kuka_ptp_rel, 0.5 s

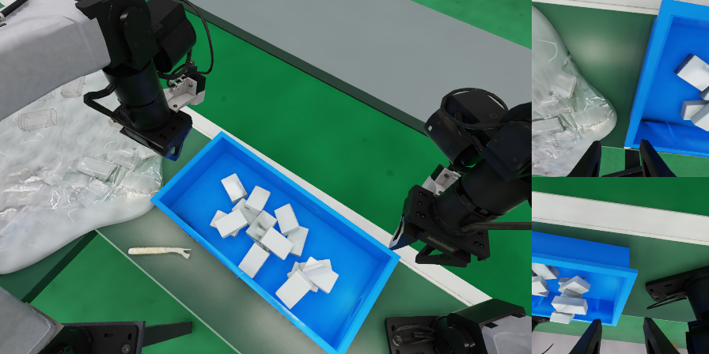R joints 15 72 56 -84 -16 43, 129 -223 121, -24 22 -94, -50 -86 -8, 40. L joints -27 108 95 -80 -2 4, 310 162 124, -3 7 -100, -52 -85 -4, 38. Camera 50 -3 557, 42 -2 -91, -3 -100 1

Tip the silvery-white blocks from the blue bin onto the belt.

R: PTP_REL {A1 3.21, A2 0.39, A3 -4.84, A4 2.56, A5 -5.88, A6 6.18}
R: GRIP(37.6)
L: PTP_REL {A1 -1.63, A2 6.85, A3 5.03, A4 -2.37, A5 0.36, A6 2.10}
L: GRIP(37.6)
